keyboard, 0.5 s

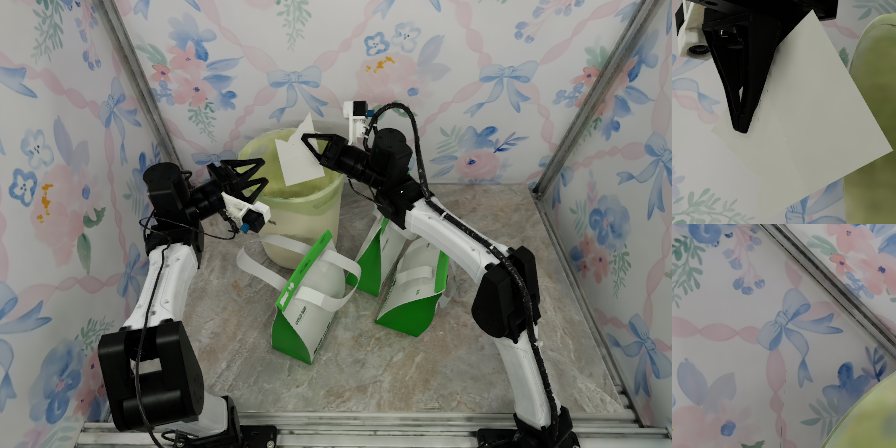R -57 495 637, -86 -14 50, 25 73 64, 0. L -152 522 563, 77 -1 63, -2 100 3, 45. Camera 899, 0 77 64, 100 0 0

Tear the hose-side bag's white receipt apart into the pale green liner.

R> a1 f11 s19 k19 q5 j7 x1 L> r4 s6 i1 j1
